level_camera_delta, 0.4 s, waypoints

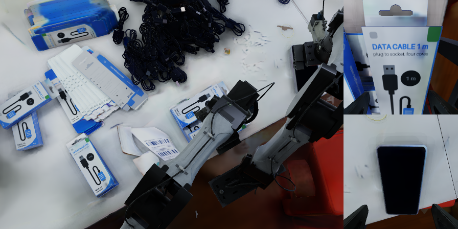R 400 1013 350, -2 100 -2, 100 2 6, 92. L 121 1027 158, 0 100 0, 50 0 -86, 81. Camera 1078, 0 98 20, 100 0 0

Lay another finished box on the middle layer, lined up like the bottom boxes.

R500500501500500500500 L479436508500500501506
